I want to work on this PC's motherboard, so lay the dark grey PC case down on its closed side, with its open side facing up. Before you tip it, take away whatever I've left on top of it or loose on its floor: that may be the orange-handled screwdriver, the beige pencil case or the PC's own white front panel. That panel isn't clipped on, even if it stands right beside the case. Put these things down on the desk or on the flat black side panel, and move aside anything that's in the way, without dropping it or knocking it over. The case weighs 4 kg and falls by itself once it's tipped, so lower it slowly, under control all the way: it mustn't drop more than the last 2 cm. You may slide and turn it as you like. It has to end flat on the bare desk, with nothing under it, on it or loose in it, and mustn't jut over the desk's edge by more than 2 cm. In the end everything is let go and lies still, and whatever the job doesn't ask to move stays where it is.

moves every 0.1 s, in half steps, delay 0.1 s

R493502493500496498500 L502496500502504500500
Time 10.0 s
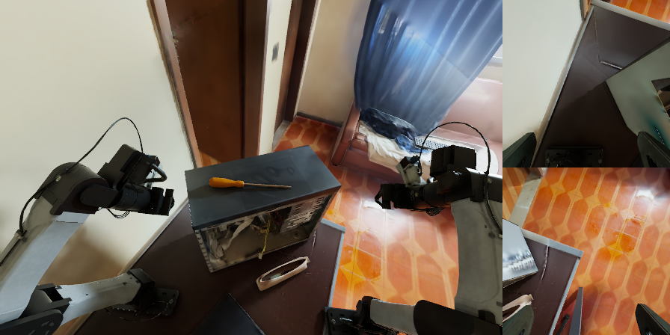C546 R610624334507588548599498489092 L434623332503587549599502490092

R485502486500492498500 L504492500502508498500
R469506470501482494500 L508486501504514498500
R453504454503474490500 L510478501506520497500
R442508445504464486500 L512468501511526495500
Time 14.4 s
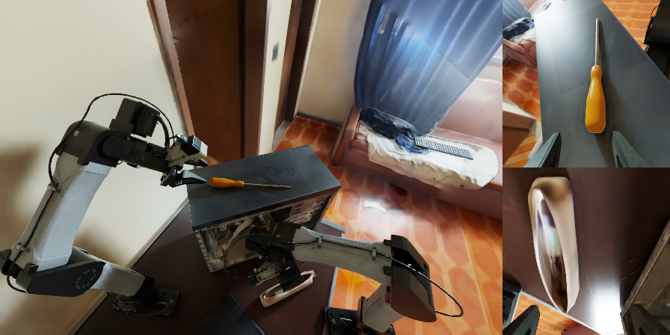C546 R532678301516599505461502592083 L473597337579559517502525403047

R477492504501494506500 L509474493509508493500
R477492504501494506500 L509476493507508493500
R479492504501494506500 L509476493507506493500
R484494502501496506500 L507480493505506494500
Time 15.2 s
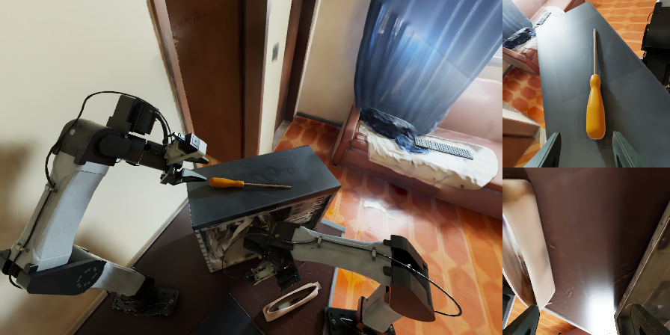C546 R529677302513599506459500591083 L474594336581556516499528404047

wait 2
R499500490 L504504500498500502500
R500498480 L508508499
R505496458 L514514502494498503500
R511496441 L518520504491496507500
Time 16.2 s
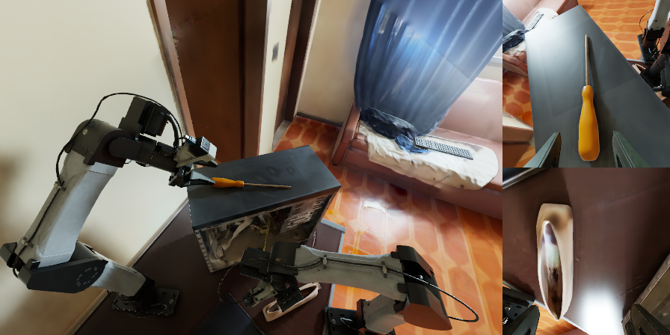C546 R528677287511599507454499589083 L481596334580559510494525403047

R538530462500514498500 L520538516486490515500
R531548479500512500500 L517532514489490513500
R531558493500510498500 L515530514491490511500
R532560498500508496500 L515528514491490509500
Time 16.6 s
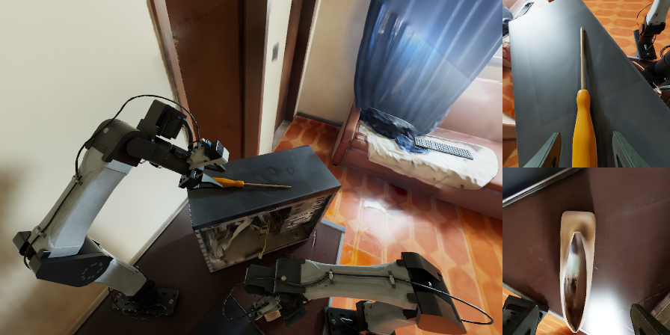C546 R530683282510599507456498590083 L485600335577563507493519402047

R530554499500508496500 L513530513491490509500
R530550501501508494500 L513534513489490511500
R530546501499508492500 L511538513489492513500
R532548502499508492500 L508536515491492511500
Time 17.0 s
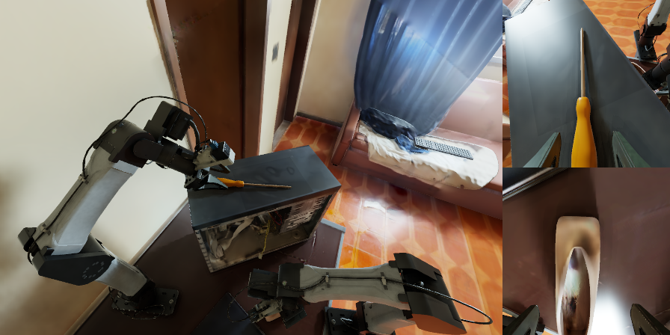C546 R531690282508599507456497590083 L488602335576564506493517402047

R532540502499506492500 L507532513491492511500
R532532500499506492500 L503528510493492509500
R528522501499506492500 L501526510493492509500
R526518501499506492500 L499524512495492508500
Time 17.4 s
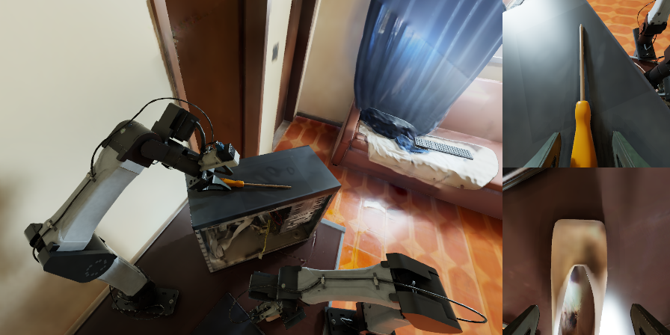C546 R532694282508599507456497590083 L489603335576565505493516401047

R526514501499506492494 L499522512495492508494
R524514501501506492494 L497524512495492508494
R524512501501506492488 L497522510495494508488
R524512501501506492488 L497518508495494506488
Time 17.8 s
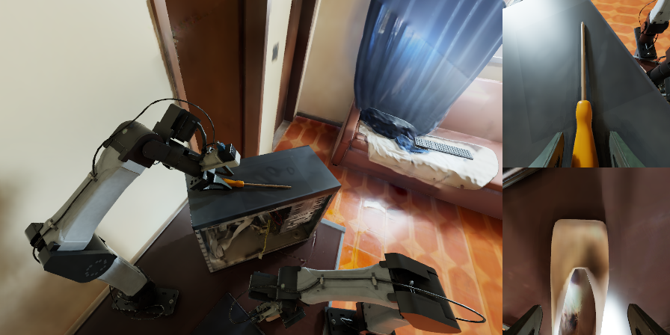C546 R532695282509599507456498590073 L489605336574567506495515401037

R520510502501506494488 L497510506498496504488
R514506504500504496488 L498506504498498502488
R508502505500504498488 L500502502500500502488
R504500502500502500488 L500502500500500500488
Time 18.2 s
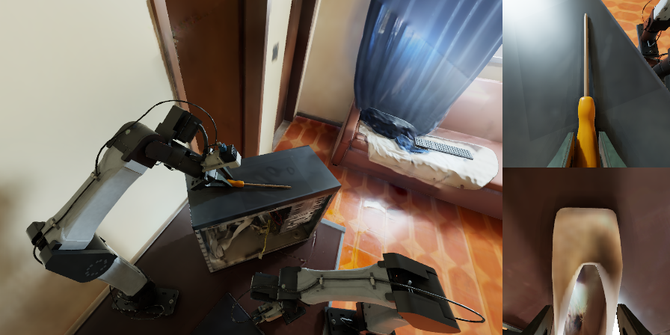C546 R534696282512599507458499591054 L489606336573568507496514401022

R504500502500500500488 L500502502500500500494
R502500500500500500488 L500502500498500502494
R500500500500500500488 L500502500500500500494
R498498500500500500488 L500500502500500500504
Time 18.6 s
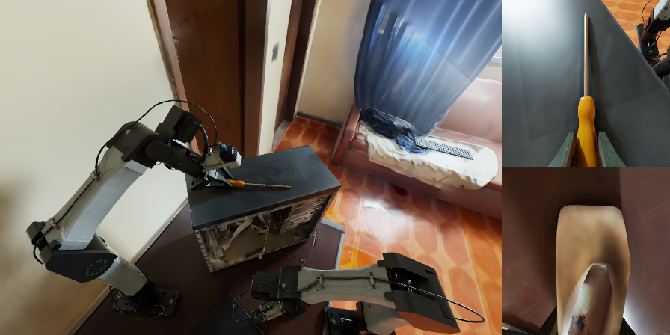C546 R535696282512599506458499591037 L489606336573568507496514401022

R498498502500500500488
R498498502502500500488
R498498500502500500494
R498498500500500500494
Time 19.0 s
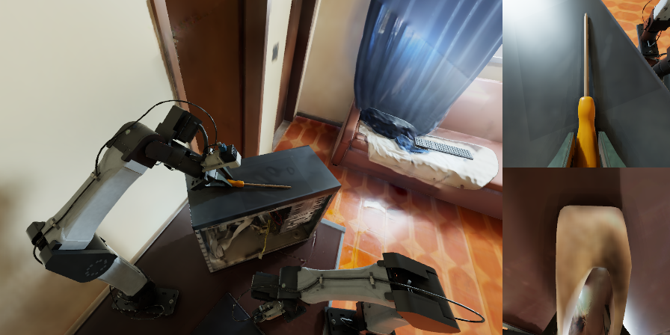C546 R535696282512599506459499591034 L489606336573568507496514401022

R498490500500500502494 L500494500
R496484500500500502504 L500488500502500498500
R494472499 L500474500507500495500
R492460501 L500460500509500493500
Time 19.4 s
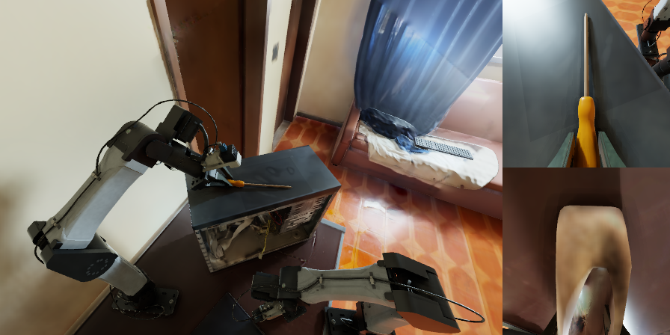C546 R537696282515599506459501591034 L489606337573568506496514401022

R484450502501498508500 L500448500513500491500
R477442504503498512500 L498436496515500488500
R477446504503498512500 L495440493515500488500
R477452504503500510500 L495448491513500489500
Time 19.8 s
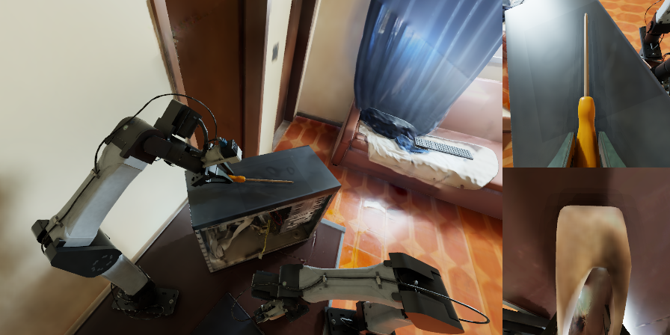C546 R537691282516599506459501591034 L490601338575565510497518402022

R479464504503500510500 L495462491509500491500
R481472504503500510500 L497470494507500493500
R484476502503498510500 L497474494507500495500
R484478502503498510500 L497472494507502495500
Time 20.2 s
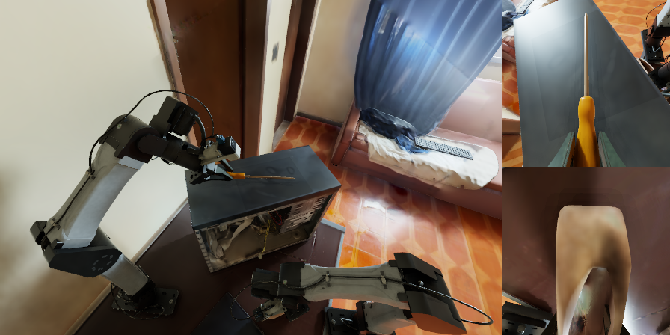C546 R536689282516599506459501591034 L490599338576565510497519402022

R484478502501498510500 L495472491507500495500
R486478502501500510500 L495472491507502493500
R488480503501500508500 L495478491505502494500
R492488501 L495480491505502494500
